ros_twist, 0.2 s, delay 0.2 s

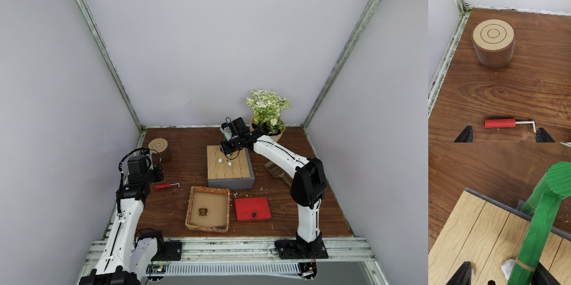R 435 -5 179, 48 33 -81, 48 -87 -7, 59. L 297 339 203, 76 8 -64, 11 -99 0, 61. Camera -121 62 873, 65 0 -76, -1 -100 -1

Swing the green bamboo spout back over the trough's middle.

right_twist: {linear: {x: 0.000, y: 0.000, z: 0.000}, angular: {x: 0.00, y: 0.00, z: 0.00}}
right_gripper: {position: 0.059}
left_twist: {linear: {x: 0.000, y: 0.000, z: 0.000}, angular: {x: 0.00, y: 0.00, z: 0.00}}
left_gripper: {position: 0.061}
